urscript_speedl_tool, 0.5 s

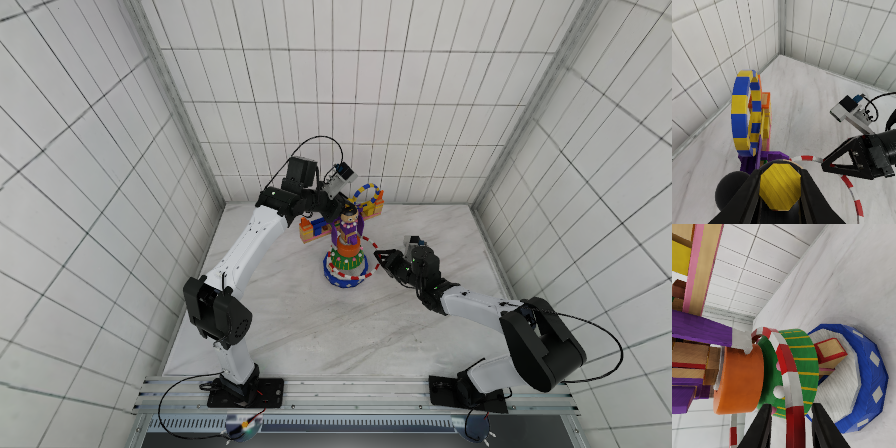R 144 738 492, -59 36 72, 49 87 -2, 26. L 37 540 535, 76 49 42, 48 -1 -88, 22. Camera 893, 0 76 65, 100 0 0

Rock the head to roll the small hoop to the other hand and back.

speedl(in_tool([0.002, -0.005, 0.000, 0.01, 0.01, 0.01]), a=5) # right
rq_move(218) # right
speedl(in_tool([0.000, 0.000, 0.000, 0.00, 0.00, 0.00]), a=5) # left
rq_move(255) # left
